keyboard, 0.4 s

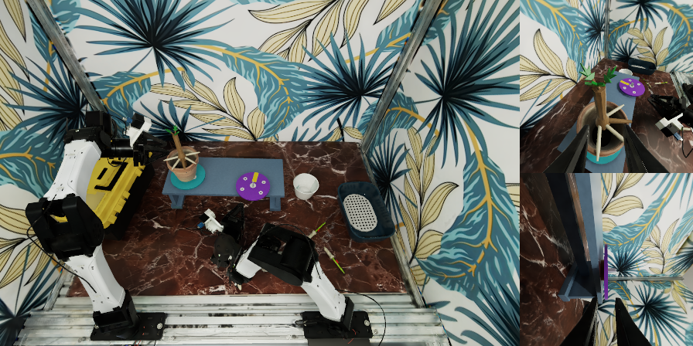R -49 749 442, 27 0 96, 1 -100 -1, 24. L -294 589 566, 89 32 33, 37 -6 -93, 41. Camera 882, 2 78 62, 100 -2 0

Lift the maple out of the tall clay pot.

L> a1 r2 w11 i1 e1 l1 x1
